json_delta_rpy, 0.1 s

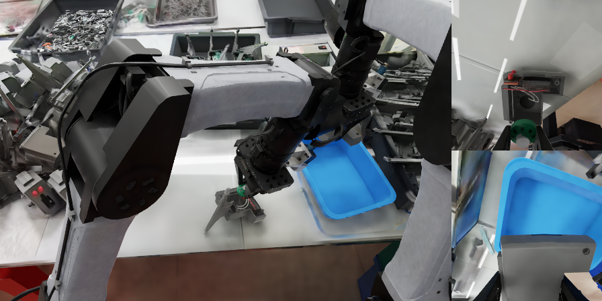R 349 -191 129, -7 6 -100, -85 -53 3, 57. L 230 -27 85, 0 30 -95, -89 -43 -13, 26. Camera -68 0 567, 63 2 -78, 2 -100 -1

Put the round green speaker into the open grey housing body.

{"right": {"grip": 0.18}, "left": {"grip": 0.00}}
